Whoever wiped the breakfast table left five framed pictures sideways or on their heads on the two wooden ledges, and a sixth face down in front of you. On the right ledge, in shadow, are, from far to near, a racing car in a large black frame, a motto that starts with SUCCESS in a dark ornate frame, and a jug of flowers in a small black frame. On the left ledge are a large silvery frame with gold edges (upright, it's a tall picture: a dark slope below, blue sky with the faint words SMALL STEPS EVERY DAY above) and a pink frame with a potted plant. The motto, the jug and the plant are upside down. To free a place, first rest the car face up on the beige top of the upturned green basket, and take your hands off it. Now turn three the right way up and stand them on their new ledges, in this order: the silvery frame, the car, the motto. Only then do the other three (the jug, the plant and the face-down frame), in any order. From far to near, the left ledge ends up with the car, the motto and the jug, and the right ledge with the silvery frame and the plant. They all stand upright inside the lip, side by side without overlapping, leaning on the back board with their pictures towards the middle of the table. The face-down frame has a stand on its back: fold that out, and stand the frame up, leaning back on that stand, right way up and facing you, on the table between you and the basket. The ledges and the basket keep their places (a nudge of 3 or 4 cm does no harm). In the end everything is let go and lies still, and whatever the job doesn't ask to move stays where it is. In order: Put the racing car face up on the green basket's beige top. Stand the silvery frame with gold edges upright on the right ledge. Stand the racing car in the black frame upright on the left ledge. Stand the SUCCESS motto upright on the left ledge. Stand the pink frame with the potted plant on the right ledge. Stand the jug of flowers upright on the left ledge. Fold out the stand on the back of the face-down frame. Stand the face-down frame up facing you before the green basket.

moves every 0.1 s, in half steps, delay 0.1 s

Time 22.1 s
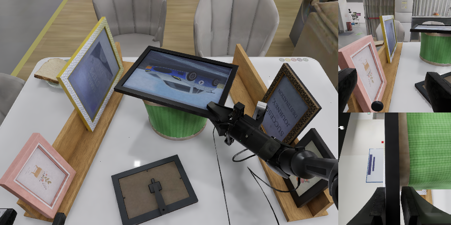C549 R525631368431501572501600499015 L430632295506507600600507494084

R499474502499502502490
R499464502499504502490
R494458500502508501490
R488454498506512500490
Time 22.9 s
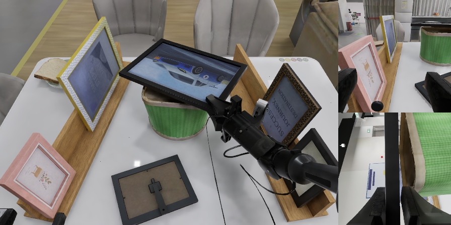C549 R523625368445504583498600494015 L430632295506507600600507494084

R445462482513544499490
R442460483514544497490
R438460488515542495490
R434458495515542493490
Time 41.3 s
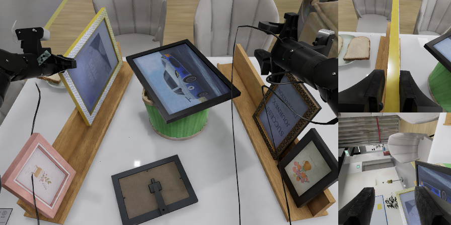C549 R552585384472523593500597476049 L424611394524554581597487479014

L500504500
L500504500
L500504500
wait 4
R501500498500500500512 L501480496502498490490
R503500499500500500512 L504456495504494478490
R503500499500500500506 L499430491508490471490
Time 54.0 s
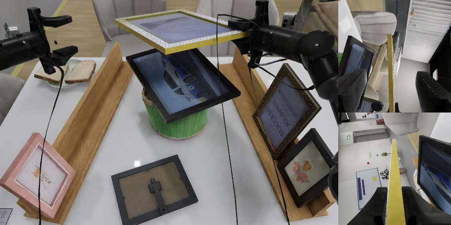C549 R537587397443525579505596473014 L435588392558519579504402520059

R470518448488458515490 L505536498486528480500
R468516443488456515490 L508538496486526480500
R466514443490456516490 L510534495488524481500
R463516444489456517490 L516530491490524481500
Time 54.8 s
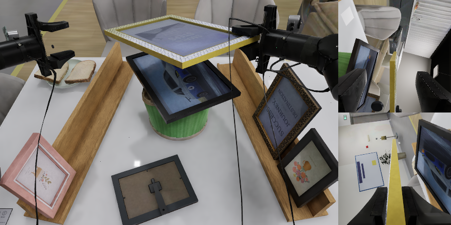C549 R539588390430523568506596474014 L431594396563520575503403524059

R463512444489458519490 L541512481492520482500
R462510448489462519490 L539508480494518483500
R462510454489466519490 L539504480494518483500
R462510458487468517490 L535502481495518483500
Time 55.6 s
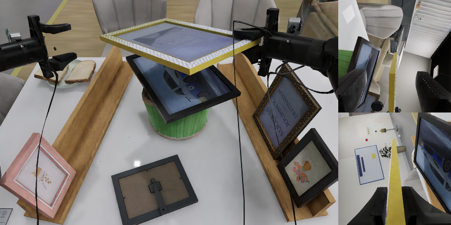C549 R538588388425521563505596474014 L432595395565521573502403526059

R468508465491474514490 L524502486496514488500
R475506469493478508490 L516504491497510490500
R480506473494482504490 L508504496498506495500
R485504477495486502490 L503504499
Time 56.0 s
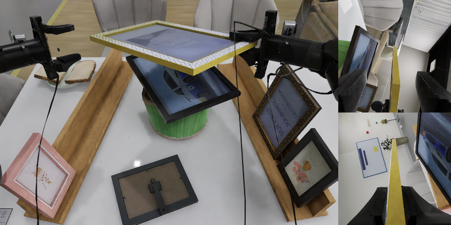C549 R536588385420518557502596472014 L435595394570518569498404527059

R488502485497492501490
R495500492
R497500497 L500496500
L500496500
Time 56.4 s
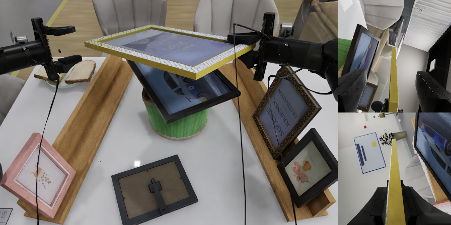C549 R534589383418519553502595470014 L435596394571518569497404528059

hold
hold
hold
R499496497
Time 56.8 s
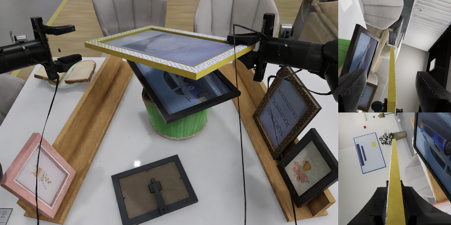C549 R534589383418519553502595470014 L435595394571518569498404527059

R499496497
R499496497
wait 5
L523498500500502500500
L548494498500506500500
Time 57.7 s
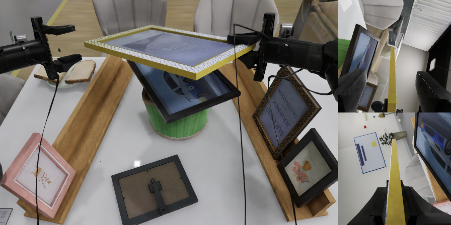C549 R534589383418519553502595470014 L436595394571518568498404527059

L565492498501510498500
L565492498501510498500
L554490499503508499500
L540494500501506498500
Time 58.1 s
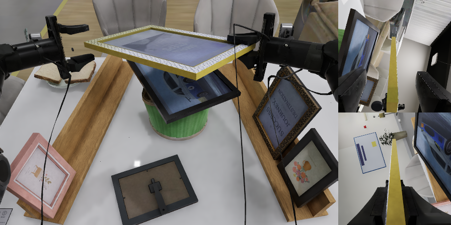C549 R534589383417519553502595470014 L446594393575518564499404528059

L532498501
L525498503501502498500
L518498502
L516498504501500498500
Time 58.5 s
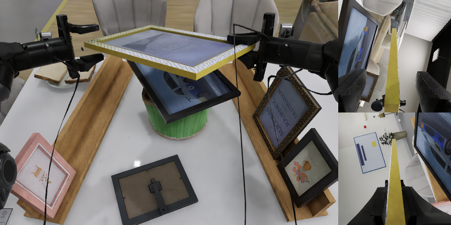C549 R534589383417519553502595470014 L452594392578517561500404528059

L513498505
L513498505501500498500
L515498506501500498500
L509498505
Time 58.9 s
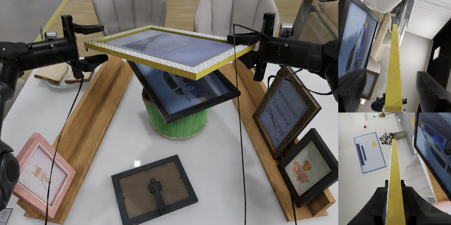C549 R534589383417519553502595470014 L454594392579517559500404528059

L502498505
L498496506
L496496505
L496496505
L496496505
L496496505
L498498506501498498460
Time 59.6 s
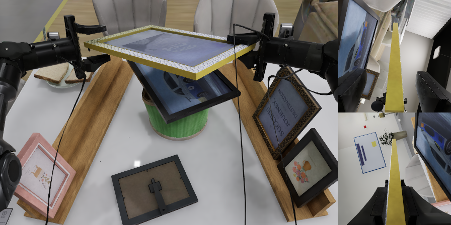C549 R534589383417519553502595470014 L455594392579517559500404528059

L499498504501498498460
L499498502501500498460
L500498500501500498474
L501500498500500500487
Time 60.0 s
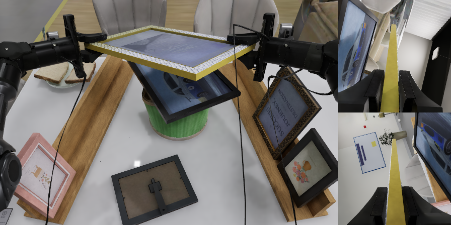C549 R534589383417519553503595470014 L455594393579516560499404528014

L501502498500500500487
L501502498500500500487
hold
hold
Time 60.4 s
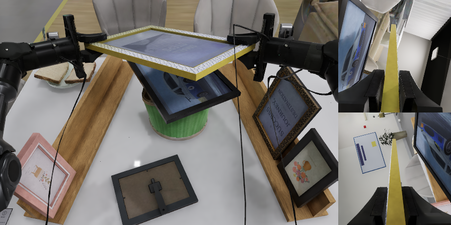C549 R534589383417519553503595470014 L455594393579516560498404528014

hold
hold
R500500500500500500540
R500500500500500500540
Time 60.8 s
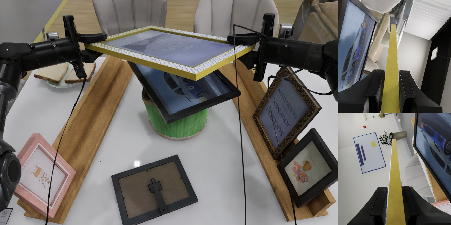C549 R534589383417518553502595470018 L455594393579516560498404528014

R500502500501500498538
R501512503503498492518 L500492500
R501516503503498492505 L500490500
R501518503501498492500 L500490500
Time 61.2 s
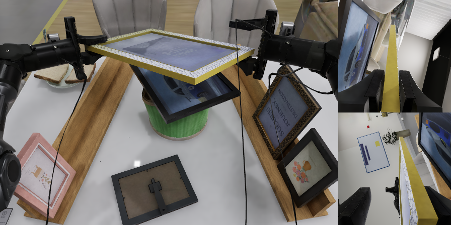C549 R534586383417516554499595470060 L455595393578517560500404528014

R501518503500498494500 L501492498
R501516503 L501492498
R518516509500504496500 L500492500
R534516512498508495500 L501492498
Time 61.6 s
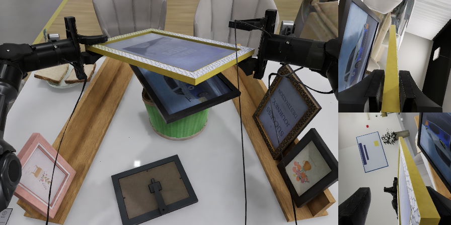C549 R534586383417517553501596471060 L455595393578517560500404528014

R561514518498514495500 L501492498
R587514525498518495500 L501492498
R571512522498516495500 L501492498
R573514523498516495500 L501494498
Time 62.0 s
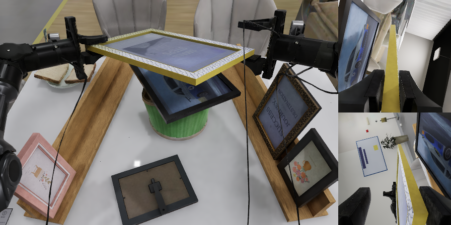C549 R543587385421519558502596472060 L455595393578517560500404528014

R576518526498518495500 L501494498
R571518526497518497500 L501494498
R581522528493524495500 L500500504497494503490
R585526529491528495500 L501506509493488508490
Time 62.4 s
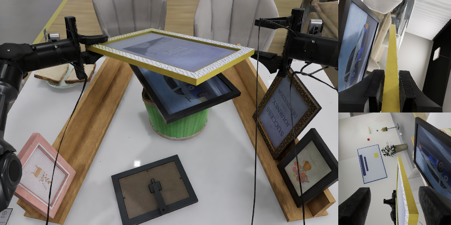C549 R553587387426520564502596472060 L455596393578518560501404528014

R586528527489536496500 L504502512491480514490
R583526524489540496500 L508494514492474516490
R568522517489542496500 L512486513493468519490
R557518513489542494500 L515480512495466519490
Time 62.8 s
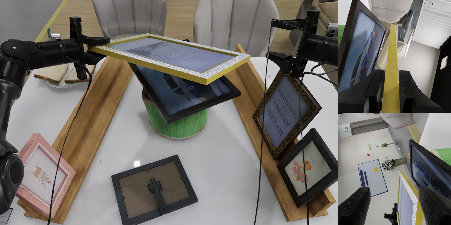C549 R563590390437525573500595468060 L456597394571528565507406532014

R547516507491544495500 L513472511497460520490
R537516503491544495500 L510468512501458522490
R525518501493542495500 L507460511506454519490
R520518499493542495500 L504452512512452519490
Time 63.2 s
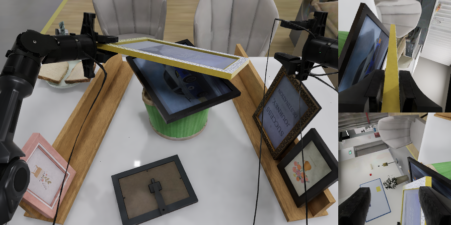C549 R568590390453529584495593465060 L462596393557541572514409540014

R515518499496540494500 L501442513517452517490
R513518499498538493500 L500434513524452515490
R510516497500534494500 L500426513531454514490
R507514498503530492500 L500418513536460513490
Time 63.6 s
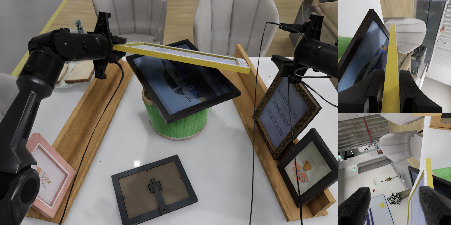C549 R566591388468531589489593464060 L467596391538549578516413547014

R512512502503524492500 L492418516537470509490
R511510504503518491500 L492416516539474510490
R512510507503516491500 L492414516541476511490
R512510509506516489500 L492410516543478511490
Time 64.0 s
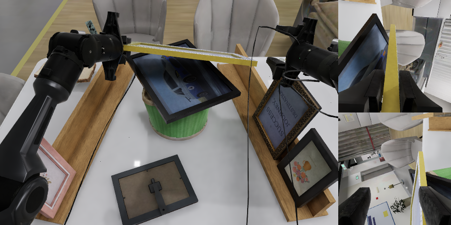C549 R563592387475531591485592464060 L470595390525550583512414549014

R516508510506514489500 L492410516543484511490
R515508512506512489500 L494410517543486511490
R514506514504512489500 L494410517545486512490
R511506517505510487500 L496410516544486514490
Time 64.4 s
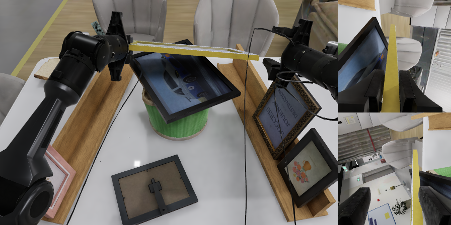C549 R561592387476531592483592465060 L472595390517549586509413548014

R511506517505510487500 L494410515544490514490
R517502517507510486500 L492412516542494513490
R521500518507510488500 L489414517539496515490
R525500518507510488500 L489416517539498515490
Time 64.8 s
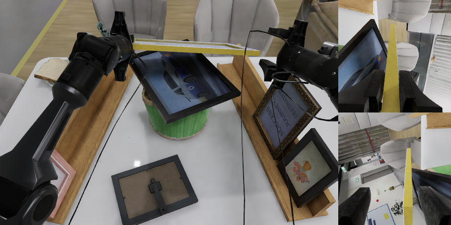C549 R559593387476532592484592464060 L473594390511547588507412546014

R525500518507510488500 L489416517539500515490
R524504517507510488500 L489418517539500515490
R524504517507508488500 L489422517538500514490
R520502514507508488500 L491430514532500512490
